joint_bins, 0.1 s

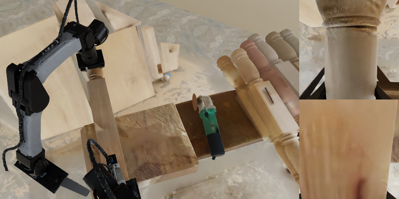R joints 76 81 68 -63 6 30, 84 -32 159, 15 21 -97, 73 -69 -4, 73. L joints 0 122 117 -79 -11 -46, 436 343 156, 11 19 -98, 73 -68 -5, 54. Camera 55 -158 912, 42 25 -87, 50 -86 0

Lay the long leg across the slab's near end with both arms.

129 128 125 131 128 129 89 128 127 124 131 127 127 35
